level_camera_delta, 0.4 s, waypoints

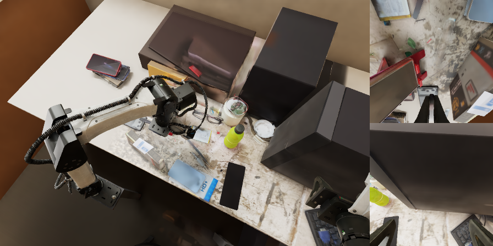R 372 489 36, 35 56 75, 91 -1 -42, 94. L -78 665 270, -10 99 6, -43 2 -91, 6. Camera 794, 0 92 40, 100 0 0

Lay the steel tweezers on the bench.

R500500500 L548564451504492515494
